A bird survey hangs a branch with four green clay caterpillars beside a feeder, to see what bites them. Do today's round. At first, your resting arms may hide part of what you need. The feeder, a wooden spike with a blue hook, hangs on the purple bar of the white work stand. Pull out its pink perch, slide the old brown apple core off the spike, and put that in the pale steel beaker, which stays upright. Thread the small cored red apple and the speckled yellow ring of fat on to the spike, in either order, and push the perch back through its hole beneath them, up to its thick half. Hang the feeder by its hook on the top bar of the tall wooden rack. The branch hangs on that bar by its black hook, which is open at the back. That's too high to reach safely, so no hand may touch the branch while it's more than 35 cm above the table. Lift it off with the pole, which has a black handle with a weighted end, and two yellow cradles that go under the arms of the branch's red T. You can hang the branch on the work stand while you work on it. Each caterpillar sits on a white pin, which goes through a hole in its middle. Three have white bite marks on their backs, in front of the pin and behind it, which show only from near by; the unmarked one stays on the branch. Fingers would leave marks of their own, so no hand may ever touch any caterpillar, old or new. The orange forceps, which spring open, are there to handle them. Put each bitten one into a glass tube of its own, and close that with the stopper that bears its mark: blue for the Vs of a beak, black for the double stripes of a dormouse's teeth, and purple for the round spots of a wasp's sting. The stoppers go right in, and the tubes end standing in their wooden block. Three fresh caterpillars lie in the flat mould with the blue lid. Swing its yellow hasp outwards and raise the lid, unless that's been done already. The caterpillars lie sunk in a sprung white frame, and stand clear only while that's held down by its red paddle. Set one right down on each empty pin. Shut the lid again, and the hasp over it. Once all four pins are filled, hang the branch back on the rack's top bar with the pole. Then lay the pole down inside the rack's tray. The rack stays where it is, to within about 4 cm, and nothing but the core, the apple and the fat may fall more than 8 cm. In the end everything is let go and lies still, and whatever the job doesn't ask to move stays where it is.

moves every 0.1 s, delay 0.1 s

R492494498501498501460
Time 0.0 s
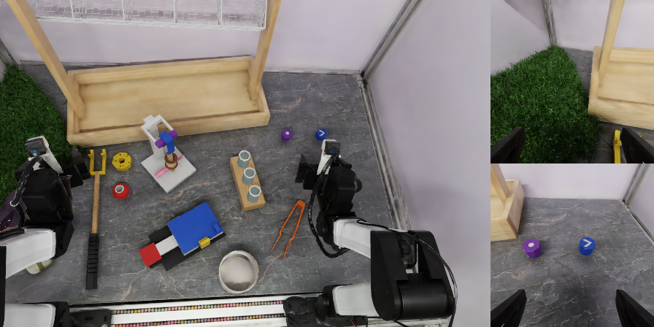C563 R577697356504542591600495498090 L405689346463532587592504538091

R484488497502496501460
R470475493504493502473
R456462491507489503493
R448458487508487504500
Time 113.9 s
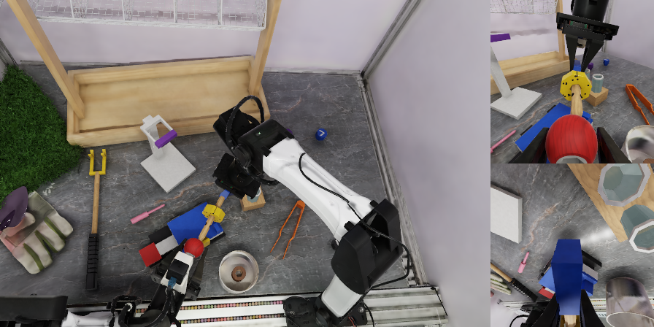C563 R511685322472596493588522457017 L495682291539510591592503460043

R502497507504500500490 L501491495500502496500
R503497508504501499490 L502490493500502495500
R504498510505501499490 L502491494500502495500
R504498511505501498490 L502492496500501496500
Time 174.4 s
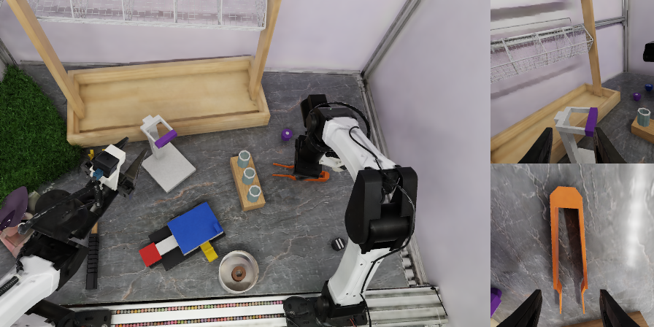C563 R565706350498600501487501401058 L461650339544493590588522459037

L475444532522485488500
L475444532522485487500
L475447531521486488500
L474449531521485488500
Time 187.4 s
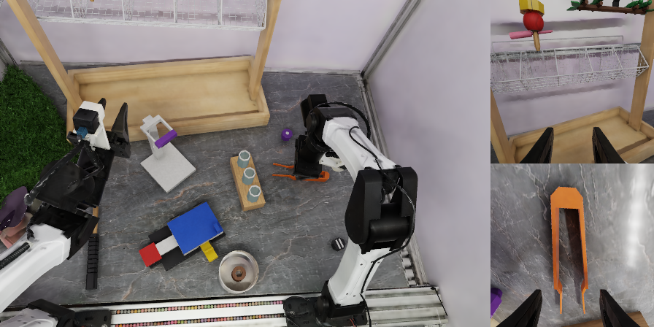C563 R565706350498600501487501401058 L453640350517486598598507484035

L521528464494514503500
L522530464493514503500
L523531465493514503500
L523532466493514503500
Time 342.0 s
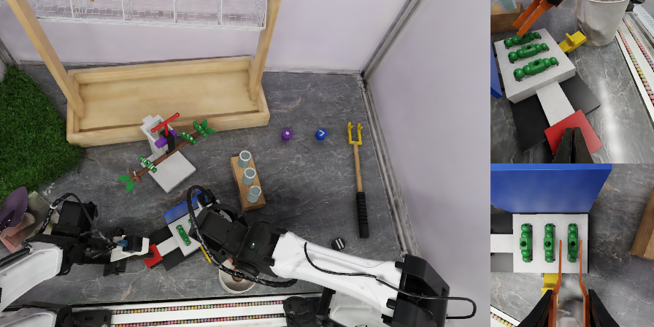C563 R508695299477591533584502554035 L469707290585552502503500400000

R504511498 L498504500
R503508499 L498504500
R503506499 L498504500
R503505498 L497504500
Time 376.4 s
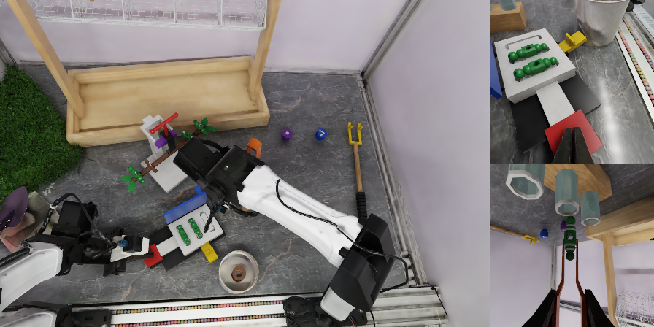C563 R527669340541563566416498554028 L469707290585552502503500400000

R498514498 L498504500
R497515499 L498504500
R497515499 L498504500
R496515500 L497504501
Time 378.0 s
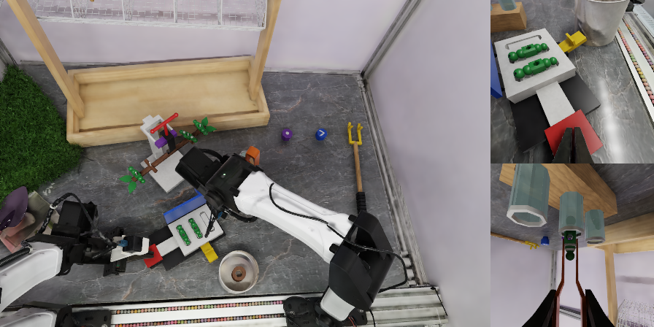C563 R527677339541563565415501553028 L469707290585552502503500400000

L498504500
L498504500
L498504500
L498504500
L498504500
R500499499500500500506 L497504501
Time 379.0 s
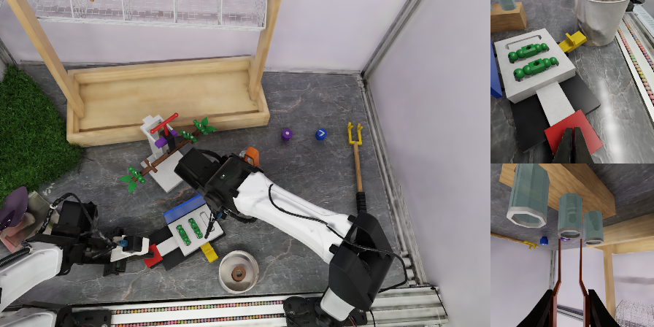C563 R527677339541563566415501552035 L469707290585552502503500400000

L498504500
R500490500 L498504500
R500480500 L498504500
R501470495501503504500 L497504501
R501463489503505508500 L497504500
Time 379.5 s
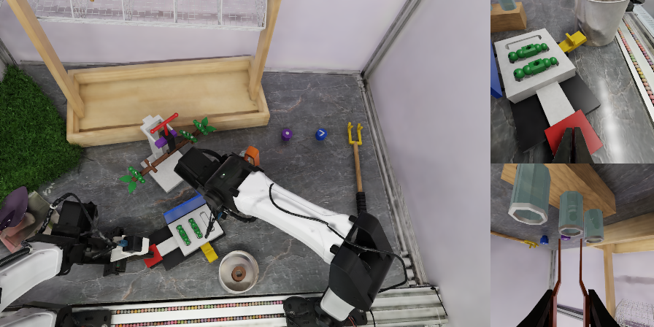C563 R526674339541563566415500552035 L469707290585552502503500400000

R504468479504509514500 L498504500
R506475471504511518500 L498504500
R506483468504513522500 L498504500
R505488467503515523500 L498504500
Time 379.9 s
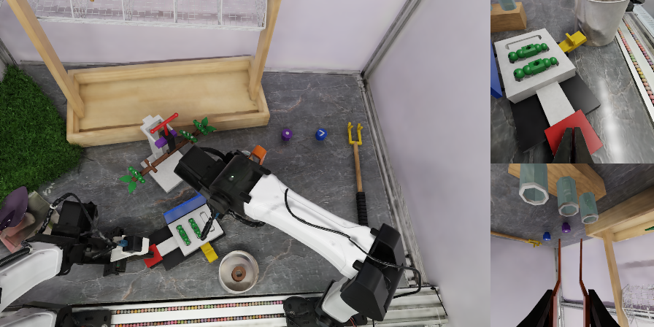C563 R527665334536565567419487557035 L469707290585552502503500400000

R504495468502516523500 L498504500
R502499469501516523500 L498504500
R501502471501517523500 L497504500
R500501471501518524500 L497504500
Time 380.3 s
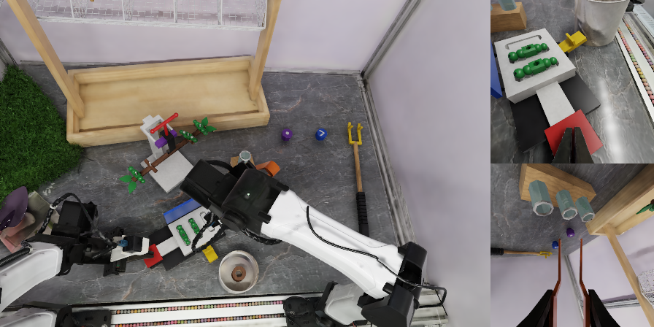C563 R527661325529570565432467565035 L469707290585552502503500400000

R498501473501518524500 L498504500
R498503473500519524500 L498504500
R497504474500519524500 L498504500
R497505474499520524500 L498504500
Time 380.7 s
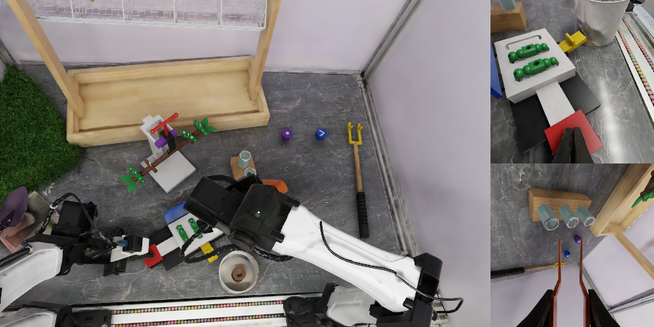C563 R527661316522575563451453573035 L469707290585552502503500400000

R495506475498520524500 L498504500
R495506475498520524500 L498504500
R494508476497521524500 L497504500
R494508476497521524500 L497504501
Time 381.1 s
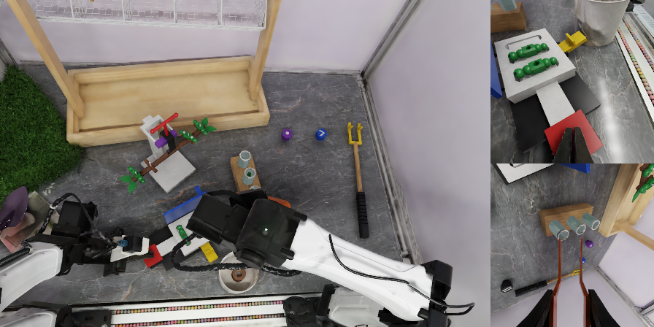C563 R526662309515579559475445580035 L469707290585552502503500400000

R492509478496521524500 L498504500
R492510478495521524500 L498504500
R490511479495522524500 L498504500
R488512480495522524500 L498504500
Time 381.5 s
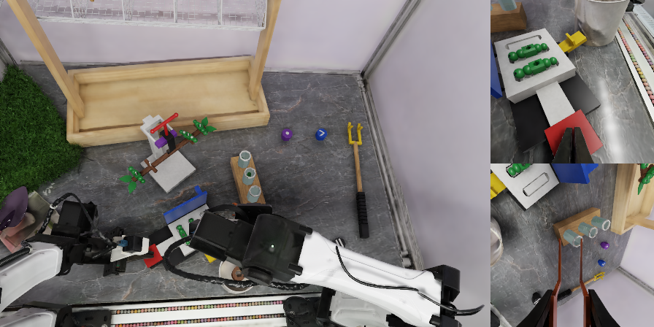C563 R525664302509583555500445584035 L469707290585552502503500400000

R485513481494523524500 L498504500
R484513482494523524500 L498504500
R483514483493523524500 L497504500
R483515483493523524500 L497504500
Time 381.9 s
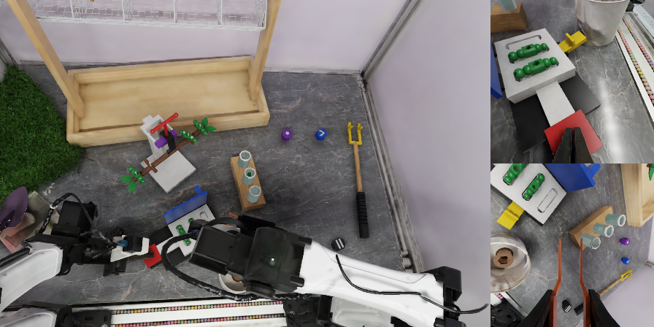C563 R523668296503587550526452584035 L469707290585552502503500400000

R482516484492523524500 L498504500
R480516485492524524500 L498504500
R478517486491524523500 L498504500
R477518486490524523500 L498504501
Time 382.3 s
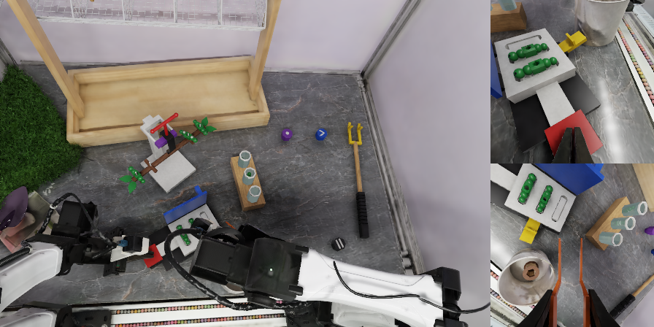C563 R520674290496590544550464579035 L469707290585552502503500400000

R475521488490524522500 L498504500
R474524489489524522500 L498504500
R472525492489524521500 L497504500
R472527495489523520500 L497504500
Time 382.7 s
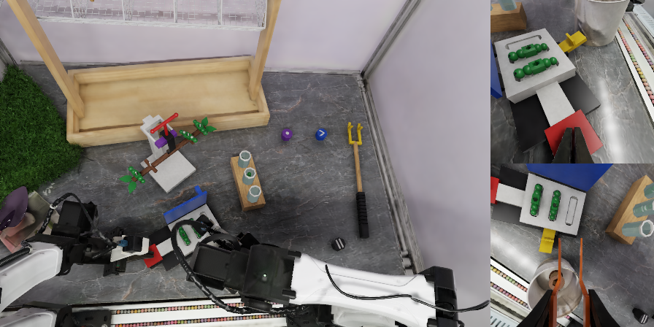C563 R516680286490592537571480568035 L469707290585552502503500400000

R476520498492517515500 L498504500
R476517503494512512500 L498504500
R476512508496509510500 L498504500
R477512510496507509500 L497504500
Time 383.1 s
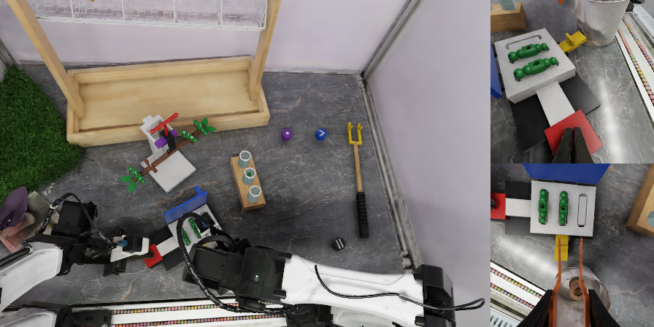C563 R510686285483593533582495557035 L469707290585552502503500400000

R480512511497506507500 L498504500
R485510509497505506500 L498504500
R488509508498503504500 L498504500
R490510508498503502500 L498504500
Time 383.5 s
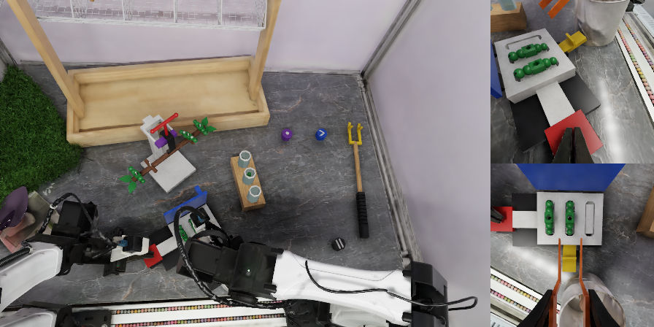C563 R507688287480593532584499555035 L469707290585552502503500400000

R491511509498502501500 L498504500
R492512510 L498504500
R492510510498501500500 L497504500
R493508508 L497504500
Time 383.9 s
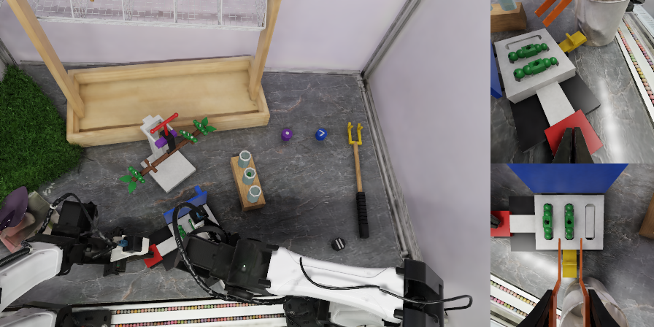C563 R505690289481593531585500553035 L469707290585552502503500400000

R494507505 L498504500
R493504504 L498504500
R493503504 L498504500
R493502504 L497504500
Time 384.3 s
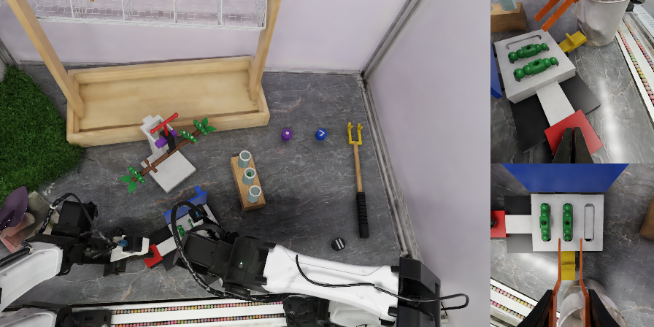C563 R506691289482593531584499554035 L469707290585552502503500400000

R493503504 L498504500
R494502504 L498504500
R495500503 L498504500
R496498502 L497504500
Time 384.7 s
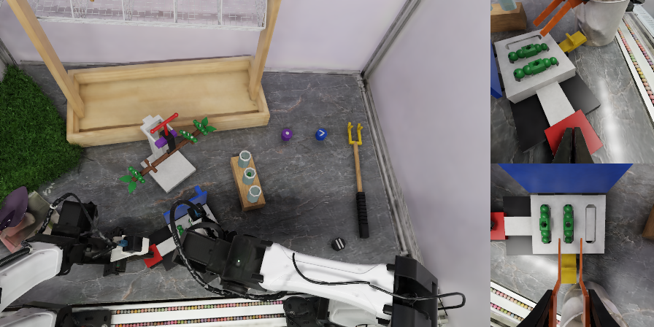C563 R505692290482594530585499553035 L469707290585552502503500400000

R497498501 L497504500
R498498501 L498504500
L498504500
L498504500
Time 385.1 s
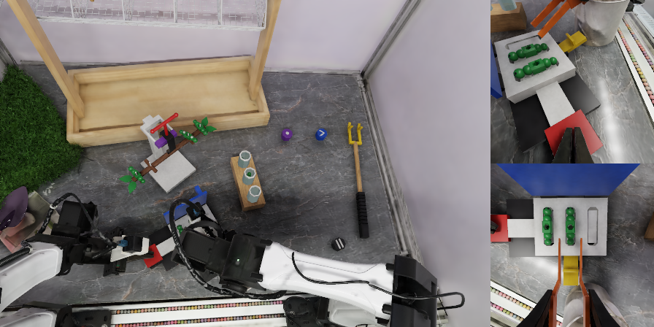C563 R504692290481593530585500553035 L469707290585552502503500400000

L498504500
L498504500
L498504500
R497502504 L497504500
R494504507501500501500 L497504500
R494507510 L498504500
R495508509500500500500 L498504500
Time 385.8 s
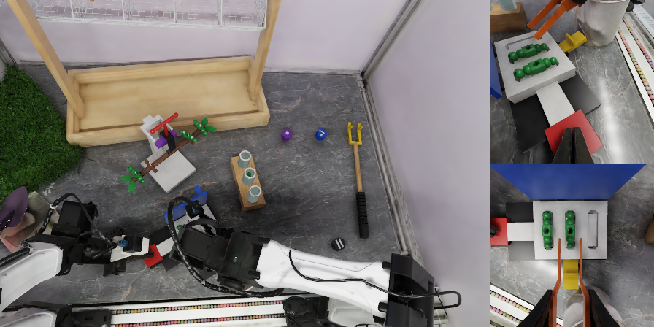C563 R503693292481593530585500553035 L469707290585552502503500400000

R496507506 L498504500
R498505502 L498504500
R498501500 L498504500
R498499500 L498504500
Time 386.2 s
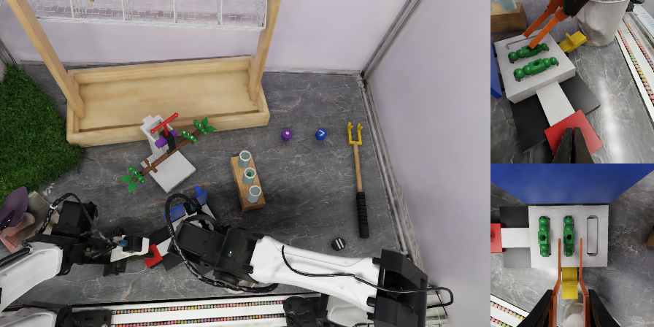C563 R502695293482594530585499553035 L469707290585552502503500400000

L497504500
R498501500 L497504500
R498504501500499502500 L498504500
R499507501 L498504500
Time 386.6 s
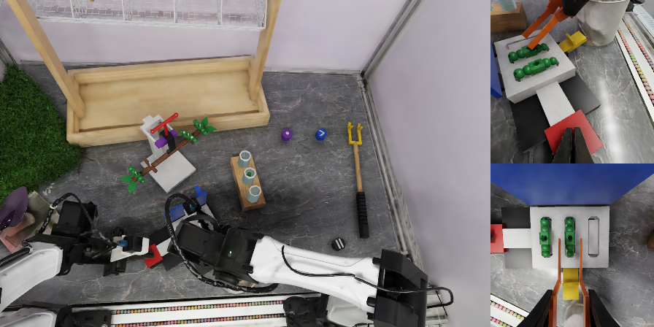C563 R502695294481593530585500553035 L469707290585552502503500400000

R500510500 L498504500
R504513498 L498504500
R506515497499500498500 L498504500
R506513497 L497504500
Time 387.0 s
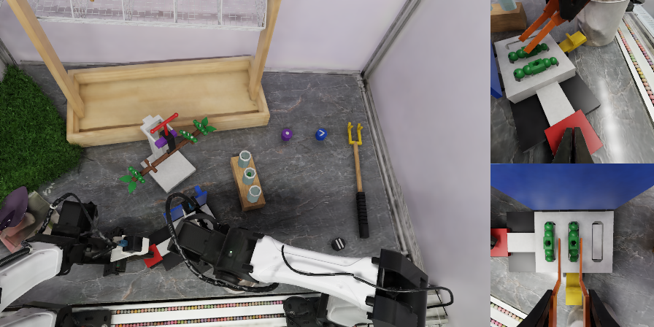C563 R500696294478593530585502553035 L469707290585552502503500400000

R505511497 L497504501
R505509497 L498504500
R505508497 L498504500
R506509497 L498504500
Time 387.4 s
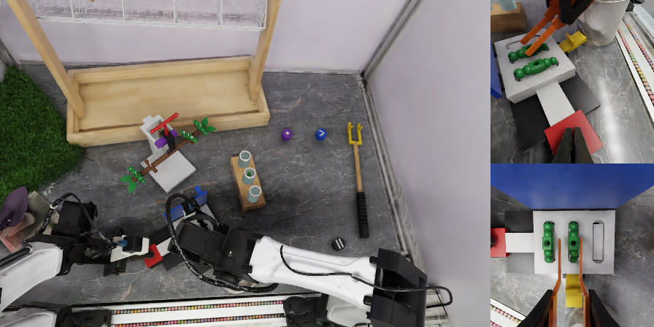C563 R500696294478593531585502553035 L469707290585552502503500400000

R506509497 L498504500
R505507497499500497491 L498504500
R503504498500500498491 L498504500
R501501499500500499494 L497504501
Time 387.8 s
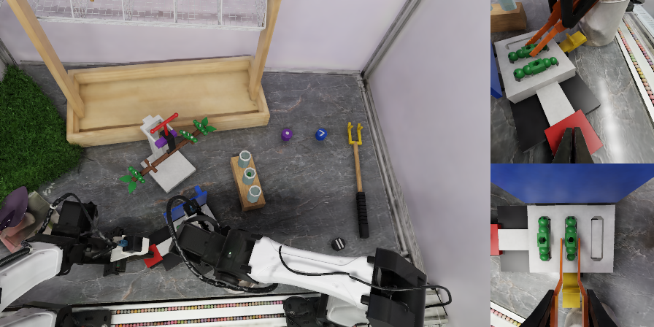C563 R501698294480593530585501553030 L469707290585552502503500400000

L497504500
L498504500
L498504500
L498504500
L498504500
L498504500
L498504500
L497504500
L498504500
L498504500
L498504500
L497504500
L497504500
L498504500
L498504500
L498504500
R503497499 L498504500
R505493498499500498500 L498504500
R506489494 L498504500
R506484490500501499500 L497504500
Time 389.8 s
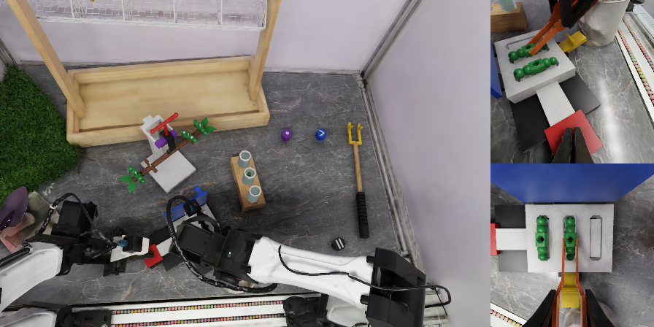C563 R502698294482594530585499553029 L469707290585552502503500400000

R507483488 L497504500
R507483488 L498504500
R505482490501502504500 L498504500
R501483493501502505500 L498504500
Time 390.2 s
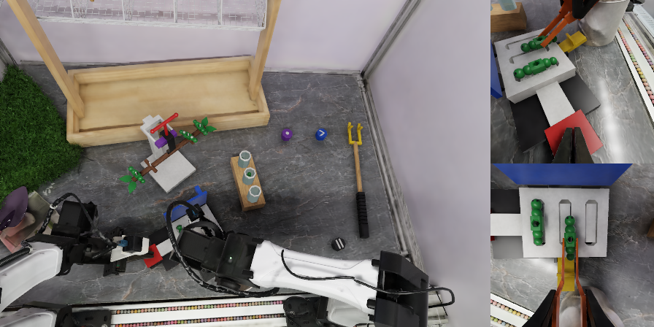C563 R506696290486595529585496553029 L469707290585552502503500400000

R500483491502501506500 L497504500
R500483489502500506500 L498504500
R499485492502499506500 L498504500
R499488496502500505500 L498504500
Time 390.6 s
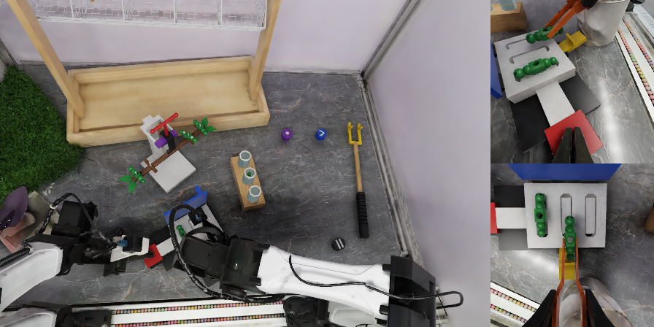C563 R506694287484594529585498553029 L469707290585552502503500400000

R498492499501501504500 L497504500
R498493499501501504500 L498504500
R497493499501500504500 L498504500
R497493499501500504500 L498504500
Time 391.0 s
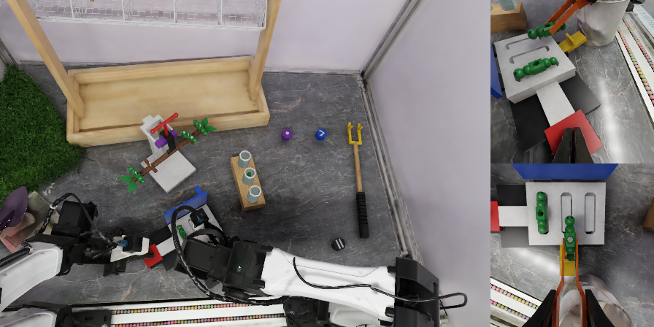C563 R507693287484594529585498553029 L469707290585552502503500400000

R496493499501500504500 L497504500
R496494500501500504500 L497504500
R497497501 L498504500
R497499501 L498504500
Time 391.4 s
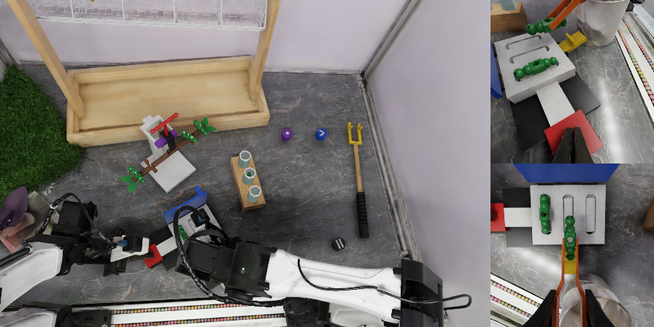C563 R507692287482594530585499553029 L469707290585552502503500400000

R497499501 L498504500
R498499501 L498504500
L498504500
L498504500
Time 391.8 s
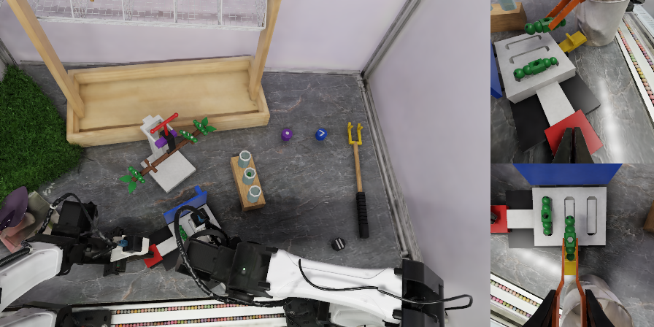C563 R506692287481593530585500553029 L469707290585552502503500400000

L497504500
L497504501
L498504500
R503491502501499499500 L498504500
R506483504 L498504500
R511464506502497498500 L498504500
R513447507503496498500 L498504500
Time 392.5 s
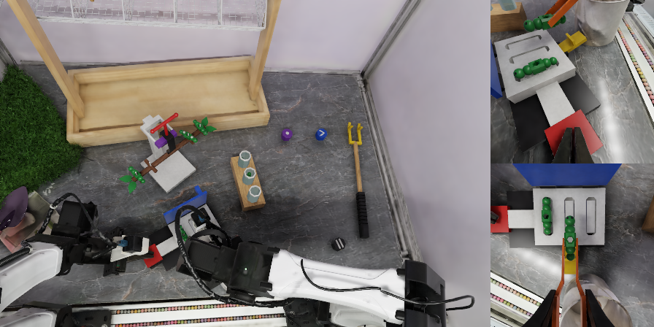C563 R507690287481593530585500553029 L469707290585552502503500400000

R513437513503494497500 L498504500
R514438517503493495500 L497504500
R506455523502492492500 L497504500
R498471525502491491500 L498504500
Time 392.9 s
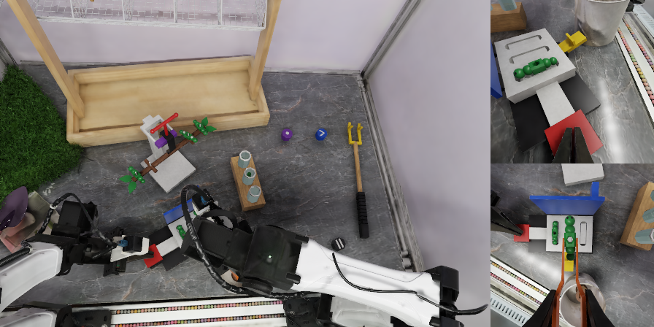C563 R506669292475590534583502556028 L469707290585552502503500400000

R491486526501491490500 L498504500
R483500526500491490500 L498504500
R476505528500492492500 L497504501
R472508528500493494500 L498504500
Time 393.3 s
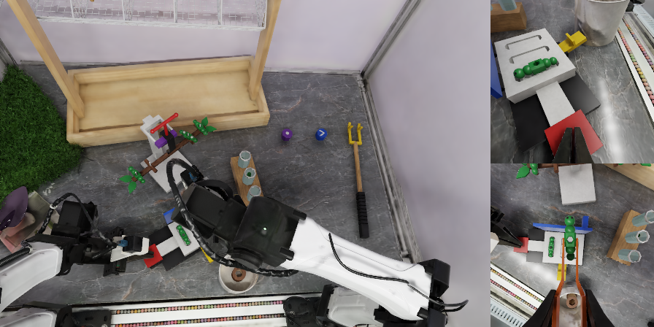C563 R502662301477590536579496561028 L469707290585552502503500400000

R469510529500493496500 L498504500
R468510529500494498500 L498504500
R468509527500494500500 L498504500
R476506519500495500500 L498504500
